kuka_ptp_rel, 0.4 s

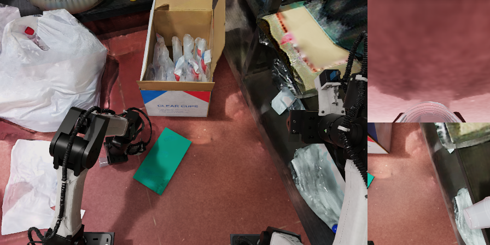R joints -13 76 99 -83 -6 -12, 272 -324 467, 50 0 -87, 1 -100 1, 94. L joints -18 138 72 -41 -22 51, 305 247 26, -15 43 -89, -95 -31 1, 38. Camera 17 -36 1055, 39 1 -92, 1 -100 0

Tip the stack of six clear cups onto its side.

L: PTP_REL {A1 -4.50, A2 3.61, A3 8.08, A4 -5.85, A5 1.19, A6 -4.41}
L: GRIP(36.3)
